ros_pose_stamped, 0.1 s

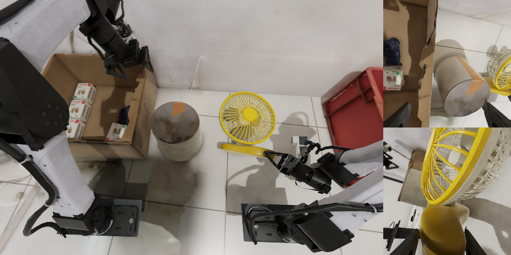R 224 -270 106, 57 79 -23, 22 -41 -88, 55. L 429 190 299, 7 -25 -97, 10 -96 26, 88. Camera 49 -1 724, 41 2 -91, 3 -100 -1
right_pose: {position: {x: 0.2244, y: -0.2697, z: 0.1059}, orientation: {x: -0.779, y: 0.075, z: -0.313, w: 0.537}}
right_gripper: {position: 0.0551}
left_pose: {position: {x: 0.4292, y: 0.1905, z: 0.2985}, orientation: {x: 0.990, y: 0.057, z: 0.030, w: 0.129}}
left_gripper: {position: 0.0878}

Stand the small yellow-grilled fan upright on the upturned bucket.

right_pose: {position: {x: 0.2403, y: -0.2971, z: 0.0916}, orientation: {x: -0.796, y: 0.008, z: -0.370, w: 0.479}}
right_gripper: {position: 0.0166}
left_pose: {position: {x: 0.4417, y: 0.1513, z: 0.2865}, orientation: {x: 0.977, y: 0.087, z: 0.016, w: 0.196}}
left_gripper: {position: 0.0889}
